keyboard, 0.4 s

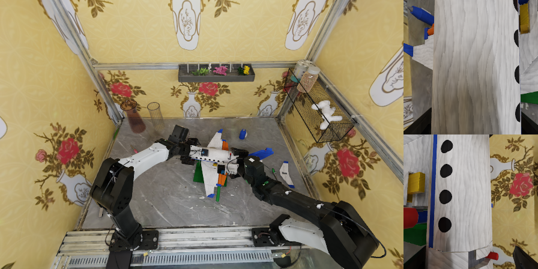R 145 692 429, -37 39 84, 9 -89 45, 92. L -26 715 473, 56 75 35, -15 50 -85, 85. Camera 849, 0 77 64, 100 0 0

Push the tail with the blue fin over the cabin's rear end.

R> d6 r11 s17 L> a12 r17 s10
